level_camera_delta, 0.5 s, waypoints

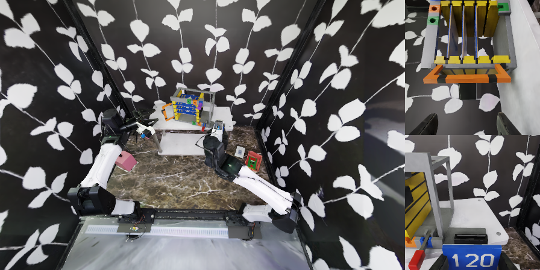R 85 480 430, 21 8 97, 98 0 -22, 49. L -243 480 526, 82 0 57, 0 100 0, 58. Camera 908, 2 77 64, 100 -2 0

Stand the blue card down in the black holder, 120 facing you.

R506499543500500500458 L502500506500502499499
